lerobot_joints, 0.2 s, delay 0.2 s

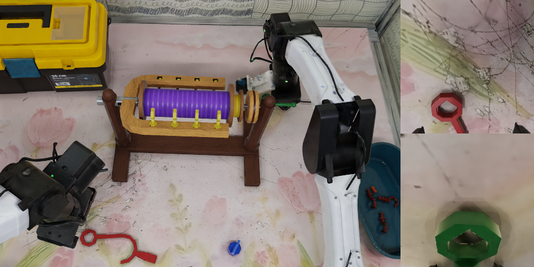R joints 8 148 134 -78 12 -81, 491 -266 14, -1 -21 -98, 100 -2 0, 38. L joints -35 72 46 -61 -6 -108, 173 202 72, 7 3 -100, 96 -29 6, 61. Camera -3 -11 843, 43 -4 -90, -1 -100 4
{"right_j1.pos": 7.9, "right_j2.pos": 147.6, "right_j3.pos": 134.2, "right_j4.pos": -77.7, "right_j5.pos": 12.2, "right_j6.pos": -80.8, "right_grip.pos": 44, "left_j1.pos": -35.3, "left_j2.pos": 72.0, "left_j3.pos": 46.1, "left_j4.pos": -60.8, "left_j5.pos": -6.1, "left_j6.pos": -107.8, "left_grip.pos": 70}

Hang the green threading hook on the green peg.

{"right_j1.pos": 7.9, "right_j2.pos": 147.7, "right_j3.pos": 134.4, "right_j4.pos": -77.7, "right_j5.pos": 12.2, "right_j6.pos": -80.8, "right_grip.pos": 44, "left_j1.pos": -37.6, "left_j2.pos": 71.9, "left_j3.pos": 44.7, "left_j4.pos": -62.6, "left_j5.pos": -2.4, "left_j6.pos": -109.7, "left_grip.pos": 69}
